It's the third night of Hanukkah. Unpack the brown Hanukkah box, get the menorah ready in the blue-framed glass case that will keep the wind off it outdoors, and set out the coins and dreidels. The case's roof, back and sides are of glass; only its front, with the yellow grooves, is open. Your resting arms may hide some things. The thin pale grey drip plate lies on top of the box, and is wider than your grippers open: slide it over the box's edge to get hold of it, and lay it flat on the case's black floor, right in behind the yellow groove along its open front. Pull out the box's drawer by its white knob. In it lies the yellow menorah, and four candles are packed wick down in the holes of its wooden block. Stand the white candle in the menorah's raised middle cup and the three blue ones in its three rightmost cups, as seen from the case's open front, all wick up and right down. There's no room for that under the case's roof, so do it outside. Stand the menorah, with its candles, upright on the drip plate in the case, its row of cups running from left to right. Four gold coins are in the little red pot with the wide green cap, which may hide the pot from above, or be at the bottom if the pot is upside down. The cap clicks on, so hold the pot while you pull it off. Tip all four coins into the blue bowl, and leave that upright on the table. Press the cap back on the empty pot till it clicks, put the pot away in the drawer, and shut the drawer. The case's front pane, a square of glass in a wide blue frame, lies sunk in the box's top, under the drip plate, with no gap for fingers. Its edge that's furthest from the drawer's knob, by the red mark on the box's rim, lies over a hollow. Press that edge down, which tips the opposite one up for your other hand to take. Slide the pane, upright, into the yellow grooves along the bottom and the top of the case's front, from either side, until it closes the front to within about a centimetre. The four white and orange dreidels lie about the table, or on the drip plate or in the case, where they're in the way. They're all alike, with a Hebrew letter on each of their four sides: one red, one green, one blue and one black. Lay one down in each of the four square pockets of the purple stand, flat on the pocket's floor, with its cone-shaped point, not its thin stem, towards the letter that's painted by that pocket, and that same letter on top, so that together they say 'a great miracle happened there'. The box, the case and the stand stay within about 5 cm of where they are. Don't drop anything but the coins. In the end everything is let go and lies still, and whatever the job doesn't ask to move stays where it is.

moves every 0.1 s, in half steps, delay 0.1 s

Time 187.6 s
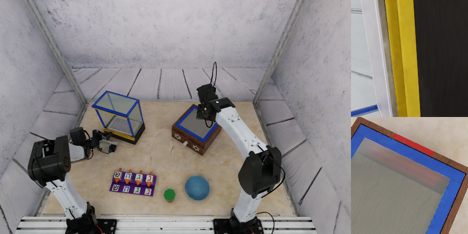C549 R538668395511579560598500481060 L411709396549539578479592467000

L517472513512508501500
L517474513512508501500
L517474513512508501500
L517472513512508501500
L517474513512508501500
L508476493510512501500
L498478474508514501500
L495476460499508490500
L493474452491498479500
L501464456477476455500
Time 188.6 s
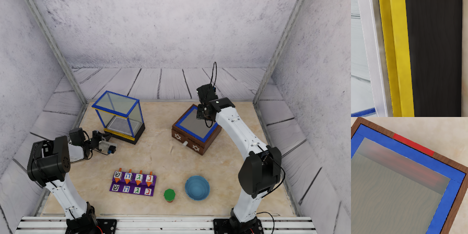C549 R538668395511579560598500481060 L410709393551540576481592465000

L512456467464458436500
L515454477453444421500
L511452485449434417500
L509458485444430411500
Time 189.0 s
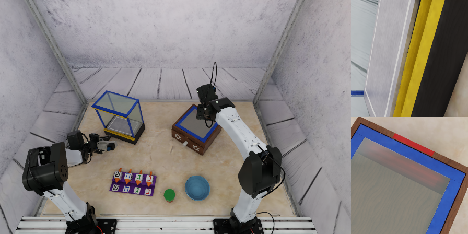C549 R538668395511579560598500481060 L412704389546541579518582446000

L505464484440426410500
L505470482438424408500
L505474480436422408500
L505474480436422408500
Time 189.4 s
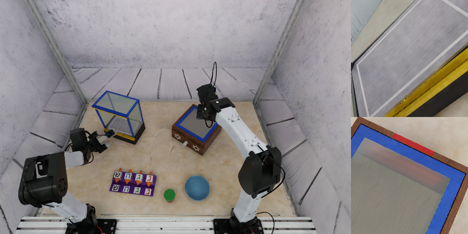C549 R538668395511579560598500481060 L415700387536549579566546441000

L501468484438422410500
L497470490458442435500
L493476492477462459500
L494484494491480479500
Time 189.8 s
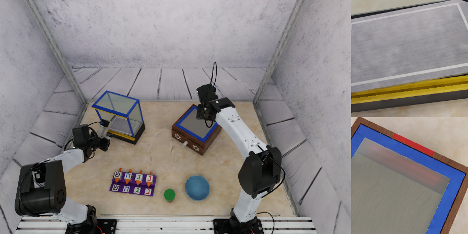C549 R538668395511579560598500481060 L415699385531558575591505459000

L496480498499490490500
L498474502506494496500
L498470504508496499500
L498468506510498499500
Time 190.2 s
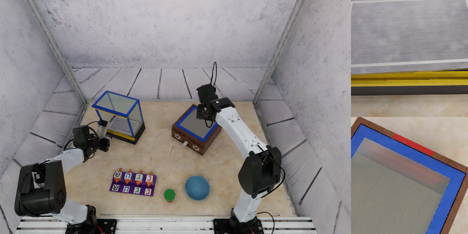C549 R538668395511579560598500481060 L415700384530561574593499463000

L498468506510500501500
L499466508512500501500
L499466508512500501500
L499464508512500501500
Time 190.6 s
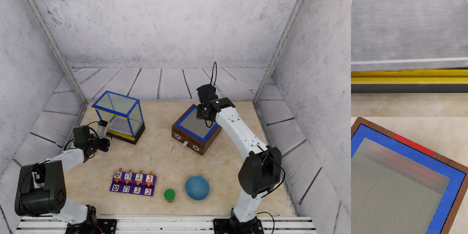C549 R538668395511579560598500481060 L415701384530561573593499463000

L499464508512500501500
L499464508512500501500
L499464508514500501500
L499464510514500501500
L499466510512500501500
L499472508512500501500
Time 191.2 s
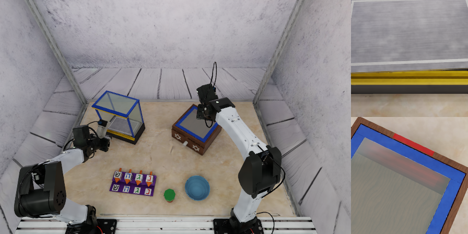C549 R538668395511579560598500481060 L415700384530561574593499463000

L499472508512500501500
L499472508512500501500
L499472508512500501500
L499472508512500501500
L499476508510500501500
L498484506506500500500
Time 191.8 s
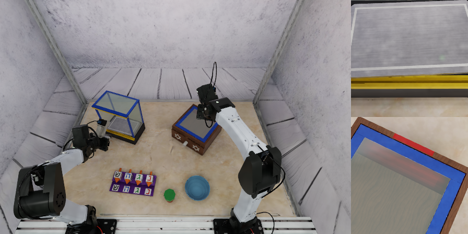C549 R538668395511579560598500481060 L415697384529558576593501463000

L500494502
L500498502
hold
L493504522
L485508545
L480514565
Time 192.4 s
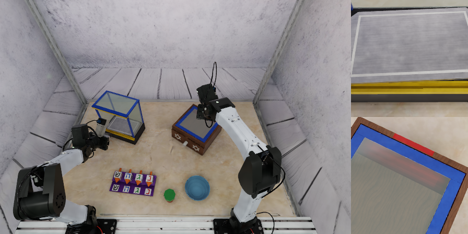C549 R538668395511579560598500481060 L414696387529557577593501463000

L477522572
L480526561
L481526553
L489526539
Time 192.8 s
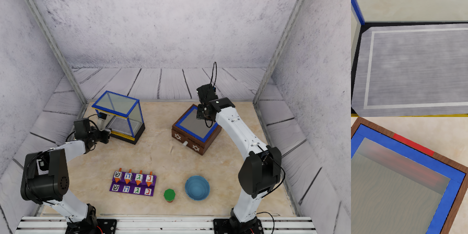C549 R538668395511579560598500481060 L412699397529557577593501464000

L494528528
L497530522
L499530522
L499532514498504498500
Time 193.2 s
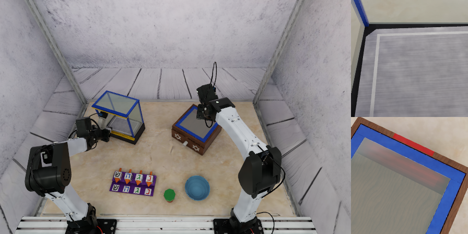C549 R538668395511579560598500481060 L411703400529557577593501464000

L498532504496504498500
L500534498492504499500
L502536494490504499500
L501542488486502497500
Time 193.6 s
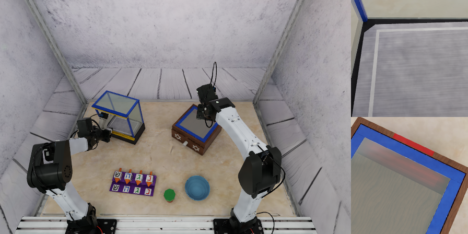C549 R538668395511579560598500481060 L411705401529558576593500464000

L501550484484502497500
L501550484484502497500
L501550484484502497500
L501550484484502497500
L501550484484502497500
L501548486484502499500
L501546488484502499500
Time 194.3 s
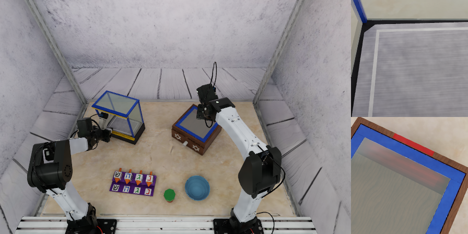C549 R538668395511579560598500481060 L411704401530557576593500464000

L503544490484500499500
L503544488484500499500
L501542490484500501500
L501540490486498501500
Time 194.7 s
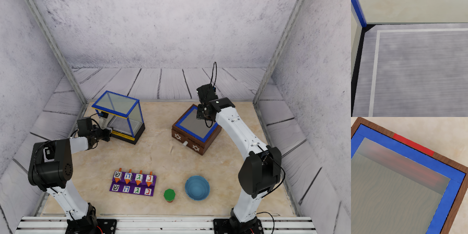C549 R538668395511579560598500481060 L411704402531557576593500463000

L501540492486498501500
L503538490486498501500
L505538492486500501500
L506536494486500501500
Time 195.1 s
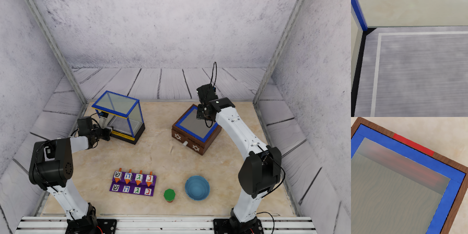C549 R538668395511579560598500481060 L411704403531556577593500463000

L505536492486500501500
L505536488486498501500
L505536484486498501500
L505536484486498501500
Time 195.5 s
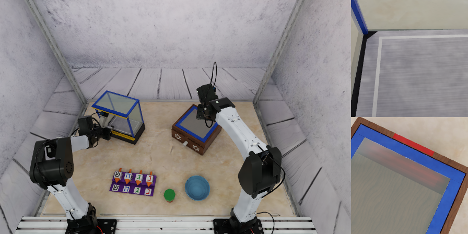C549 R538668395511579560598500481060 L411704404531556577593500463000

L505536484486500499500
L505536484486500499500
L505536484486500501500
L503536484486498501500
L503536484486498501500
L503536484486498501500
L505536484486500501500
L505536484486500501500
L505536484486500499500
L505536484486498501500
L503536484486498501500
L503536484486498501500
L505536484486500501500
L505536484486500501500
L505536484486500499500
L505536484486498499500
L503536484486498501500
L503538484486498501500
L503536484486498501500
L505536484486500501500
L505536484486500501500
L503522490490500501500
L502508496496500500500
L502496498504500498500
L500488500512500497500
L502482498524500492500
L502476496535500488500
L506476496529502488500
L502476500521502491500
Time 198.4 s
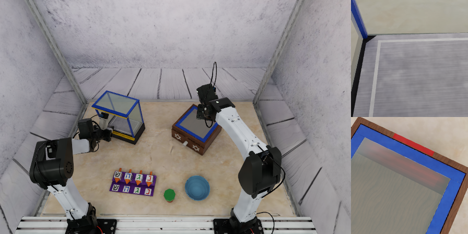C549 R538668395511579560598500481060 L412704403532548582593501463000

L500476506514502495500
L500480506512500497500
L498486504508500497500
L498488502508500497500
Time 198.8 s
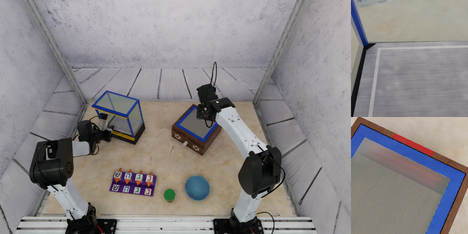C549 R538668395511579560598500481060 L412703404533544583593501463000

L498490500506500498500
L500490500506502498500
L500492500
L500492500
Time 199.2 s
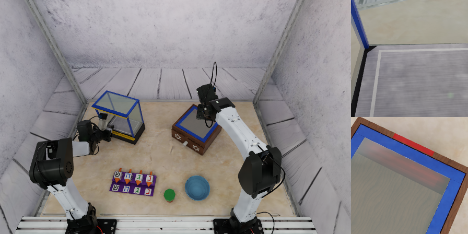C549 R538668395511579560598500481060 L412702404533544584593501463000

L498492500
L498492500
L498492500
L498492500
L498492500
L498494500
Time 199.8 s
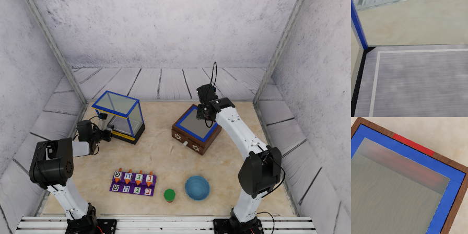C549 R538668395511579560598500481060 L412702404534543584593501462000

L498496500
hold
hold
hold
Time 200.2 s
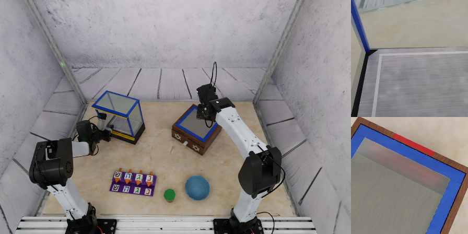C549 R538668395511579560598500481060 L412701404534542584592501462000

hold
hold
hold
L495496484502500502500
L490490471
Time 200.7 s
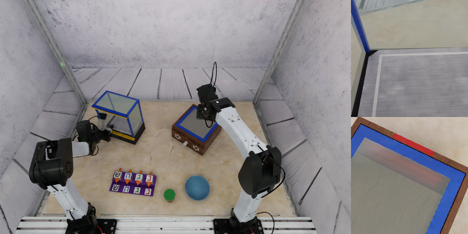C549 R538668395511579560598500481060 L412702403534542584592501462000

L487484449
L488466439506500504500
L497458428508504503540
L507468421504506504540
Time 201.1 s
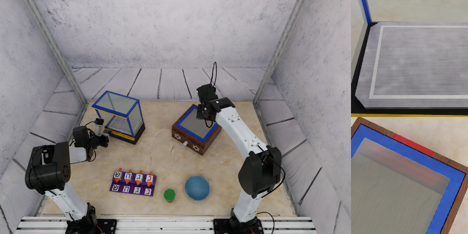C549 R538668395511579560598500481060 L409703393533543584593499464013

L545496425490516507530
L584520432480524507505
L614536436471532510500
L632550431463534512500
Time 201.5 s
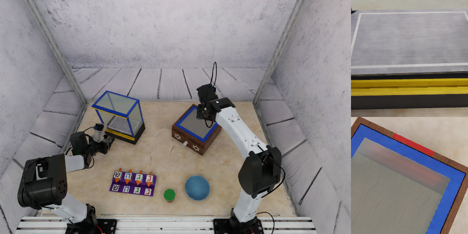C549 R538668395511579560598500481060 L419703383541548578589497455043

L625552426459532519500
L619548424457530523500
L618536430460530527500
L618520440462528531500
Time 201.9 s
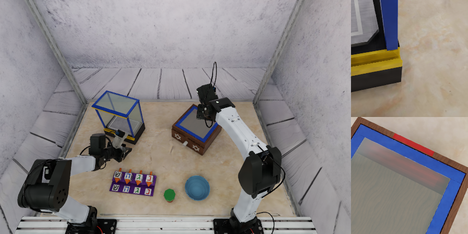C549 R538668395511579560598500481060 L442712371551566556578491439043

L622494468468522530500
L621486484470514532500
L613478507474502530500
L605472517478494528500
